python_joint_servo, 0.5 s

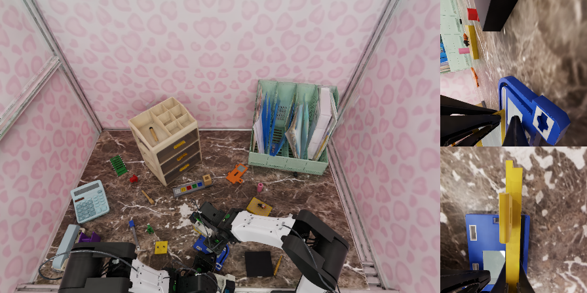R joints 57 97 53 -31 0 -1, 185 -25 34, 13 22 -97, 84 -54 -1, 8. L joints -86 104 29 26 -43 51, 137 -21 20, 71 -43 -55, -48 28 -83, 0. Camera -103 -57 912, 63 2 -77, 1 -100 -1
right.servo_j([0.990, 1.699, 0.930, -0.539, -0.007, -0.021])
right.gripper.move(0.008)
left.servo_j([-1.494, 1.810, 0.506, 0.457, -0.750, 0.894])
left.gripper.move(0.000)

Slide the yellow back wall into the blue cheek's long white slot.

right.servo_j([0.987, 1.691, 0.920, -0.537, -0.024, -0.037])
right.gripper.move(0.000)
left.servo_j([-1.490, 1.833, 0.482, 0.397, -0.725, 0.895])
